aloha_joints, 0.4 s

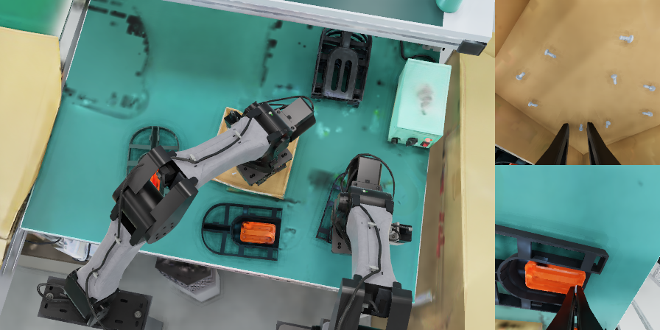R joints 0 85 45 -50 1 85, 224 -224 31, 0 0 -100, -100 -10 0, 3. L joints -40 129 101 -63 1 -85, 327 -39 17, -4 2 -100, 71 -70 -4, 24. Camera -41 -86 1262, 29 6 -96, 19 -98 0
[-0.690, 2.251, 1.755, -1.098, 0.021, -1.491, 0.26, 0.002, 1.484, 0.793, -0.868, 0.011, 1.478, 0.04]

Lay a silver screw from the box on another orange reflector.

[-0.692, 2.245, 1.716, -1.040, 0.016, -1.493, 0.00, 0.002, 1.484, 0.793, -0.868, 0.011, 1.483, 0.17]
